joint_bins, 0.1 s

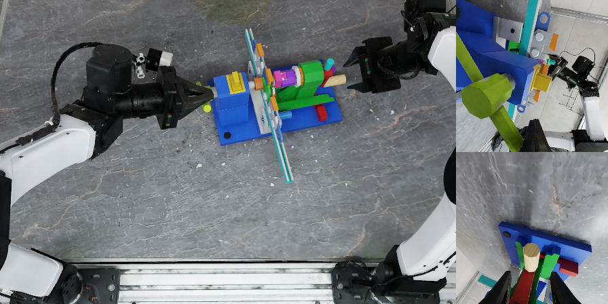R joints -4 111 83 -48 -25 73, 418 -264 88, 23 40 -88, -92 -20 -33, 42. L joints -22 94 46 17 48 -78, 338 38 155, 26 -91 -33, 30 -25 92, 0. Camera 3 6 815, 32 -1 -95, -1 -100 1

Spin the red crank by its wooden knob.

128 128 128 128 128 128 114 128 128 128 128 128 128 0
